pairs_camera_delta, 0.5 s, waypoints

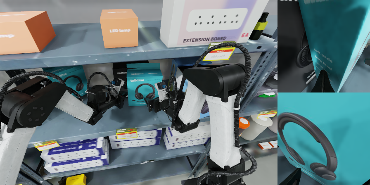R 78 20 707, -50 -41 76, 86 -34 38, 94. L -68 4 716, 65 -36 67, 75 44 -49, 0. Camera 547, 0 -76 -65

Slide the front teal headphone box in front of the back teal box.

R: position x=-72 y=+49 z=-39 rotation rx=-1.8 ry=-3.8 rz=-4.0 grip=+1 | L: position x=-51 y=+45 z=-52 rotation rx=-2.9 ry=+0.9 rz=+1.7
